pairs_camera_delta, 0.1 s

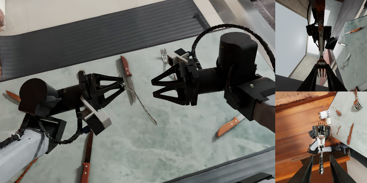R 47 -8 493, -99 14 7, 15 63 76, 43. L -43 -17 519, 96 -27 5, 14 63 77, 25. Camera 701, 0 -45 -89

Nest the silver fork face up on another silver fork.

R: position x=-27 y=+8 z=-1 rotation rx=-0.7 ry=-0.3 rz=-0.3 grip=-1 | L: position x=+0 y=+0 z=+0 grip=-25
